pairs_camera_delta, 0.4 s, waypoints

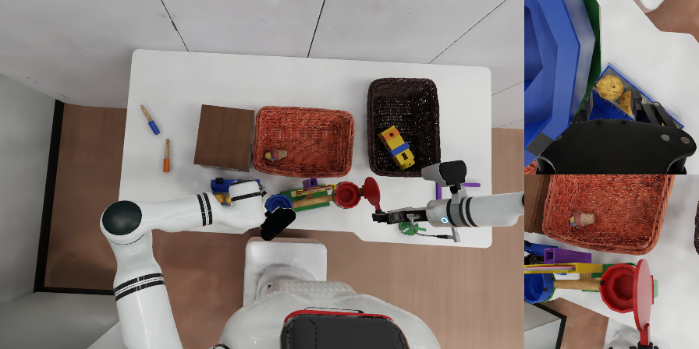R 298 106 743, -49 16 86, 85 -12 51, 16. L -27 76 883, 1 8 100, -76 64 -4, 41. Camera 955, -1 -8 -100

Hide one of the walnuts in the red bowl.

R: position x=+0 y=+0 z=+0 grip=-16 | L: position x=+1 y=+4 z=+39 rotation rx=+0.0 ry=+0.0 rz=-0.2 grip=+3
